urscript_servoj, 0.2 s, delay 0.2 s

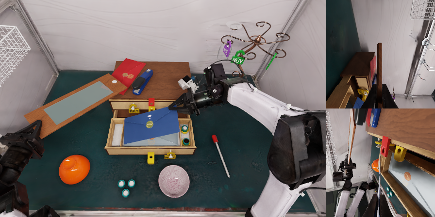R joints 15 109 85 -40 -63 22, 368 -55 185, -3 91 -41, 15 -40 -90, 3. L joints 37 32 13 14 41 -84, 265 364 221, 99 -7 -7, 6 -5 100, 6. Camera -20 -4 688, 61 -3 -79, 0 -100 3
servoj([0.2574, 1.9004, 1.4791, -0.6907, -1.0990, 0.3777]) # right
rq_move(246) # right
servoj([0.6482, 0.5504, 0.2353, 0.2397, 0.7230, -1.4693]) # left
rq_move(238) # left

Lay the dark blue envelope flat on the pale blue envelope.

servoj([0.2910, 1.9415, 1.4605, -0.5965, -1.0383, 0.3821]) # right
rq_move(255) # right
rq_move(255) # left
